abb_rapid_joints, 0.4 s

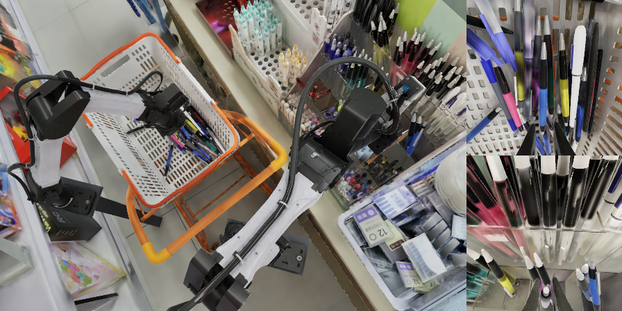R joints -27 65 59 -21 13 7, 314 -511 280, 67 -59 -44, -66 -75 0, 10. L joints -38 131 69 -19 -5 -87, 325 76 -112, 18 -2 -98, 75 -64 15, 16. Camera -11 -356 907, 25 20 -95, 25 -96 -14
T_ROB_R: MoveAbsJ [-27.1,65.1,58.7,-21.2,12.8,6.8], vmax, fine, tool0;
T_ROB_R: g_MoveTo 10.3;
T_ROB_L: MoveAbsJ [-37.8,131.3,69.4,-19.3,-4.8,-87.4], vmax, fine, tool0;
T_ROB_L: g_MoveTo 16.2;

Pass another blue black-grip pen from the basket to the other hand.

T_ROB_R: g_MoveTo 0.0;
T_ROB_L: MoveAbsJ [-38.5,133.6,71.1,-19.2,-3.3,-88.3], vmax, fine, tool0;
T_ROB_L: g_MoveTo 15.8;
